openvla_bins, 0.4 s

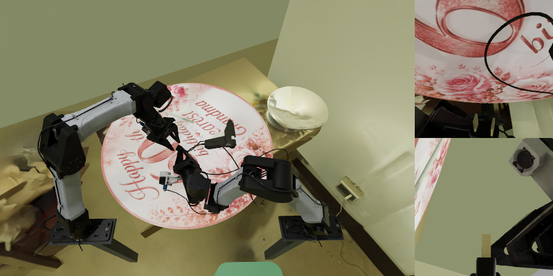R -94 47 859, -32 -80 51, -40 -37 -84, 12. L -121 23 857, 48 67 57, 53 -74 42, 36. Camera 1120, 0 -56 -83

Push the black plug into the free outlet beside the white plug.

128 128 128 128 128 128 0 101 87 99 130 128 127 98
